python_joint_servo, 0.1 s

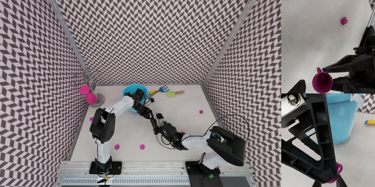R joints 55 90 26 44 19 13, 274 -6 120, 77 55 -33, 54 -83 -12, 21. L joints -29 110 87 -55 42 11, 295 11 141, -21 -66 -72, -63 -47 62, 51. Camera -102 65 887, 64 2 -77, 0 -100 -2
right.servo_j([0.960, 1.565, 0.455, 0.770, 0.329, 0.235])
right.gripper.move(0.021)
left.servo_j([-0.504, 1.923, 1.522, -0.968, 0.734, 0.195])
left.gripper.move(0.051)

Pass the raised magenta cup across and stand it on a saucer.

right.gripper.move(0.015)
left.servo_j([-0.515, 1.931, 1.508, -0.929, 0.731, 0.161])
left.gripper.move(0.052)
